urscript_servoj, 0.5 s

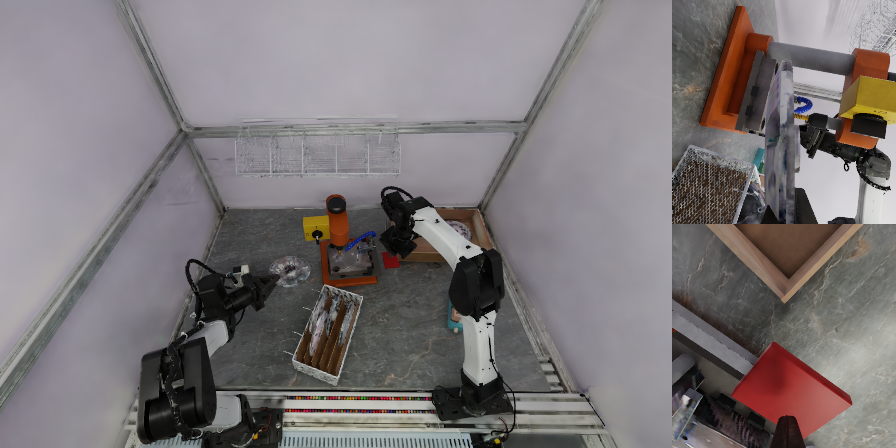R joints 17 121 112 -74 -1 70, 419 -173 119, 12 6 -99, -80 -58 -13, 0. L joints 10 85 30 32 62 -77, 347 211 151, 56 -81 -18, 22 -7 97, 6. Camera -93 58 882, 66 -5 -75, -10 -99 -2
servoj([0.2902, 2.1106, 1.9567, -1.2908, -0.0151, 1.2292]) # right
rq_move(255) # right
servoj([0.1720, 1.4804, 0.5262, 0.5525, 1.0873, -1.3458]) # left
rq_move(239) # left

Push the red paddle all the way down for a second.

servoj([0.2924, 2.1242, 1.9796, -1.3646, -0.0094, 1.2446]) # right
servoj([0.1342, 1.9852, 0.6493, 1.3548, 1.2036, -1.5899]) # left
rq_move(255) # left
